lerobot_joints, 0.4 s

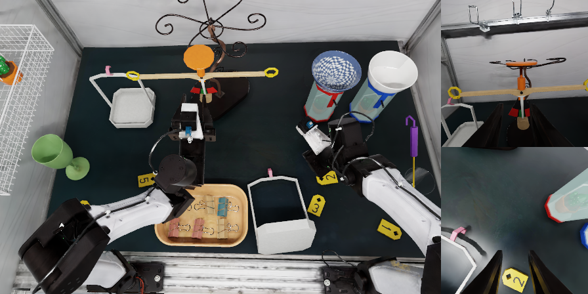R joints 15 82 43 -17 -6 -23, 332 -196 77, 51 25 -82, 60 -79 14, 38. L joints -43 91 37 71 -40 16, 376 107 279, 98 -2 22, 0 -100 -8, 38. Camera 9 0 876, 39 7 -92, 2 -100 -7
{"right_j1.pos": 15.3, "right_j2.pos": 82.0, "right_j3.pos": 43.4, "right_j4.pos": -16.7, "right_j5.pos": -6.0, "right_j6.pos": -22.5, "right_grip.pos": 44, "left_j1.pos": -43.1, "left_j2.pos": 91.3, "left_j3.pos": 37.1, "left_j4.pos": 70.9, "left_j5.pos": -40.4, "left_j6.pos": 15.6, "left_grip.pos": 44}

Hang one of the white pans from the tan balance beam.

{"right_j1.pos": 23.0, "right_j2.pos": 85.8, "right_j3.pos": 55.3, "right_j4.pos": -38.0, "right_j5.pos": -3.2, "right_j6.pos": -25.8, "right_grip.pos": 43, "left_j1.pos": -31.4, "left_j2.pos": 84.6, "left_j3.pos": 28.8, "left_j4.pos": 69.0, "left_j5.pos": -28.0, "left_j6.pos": 23.4, "left_grip.pos": 43}
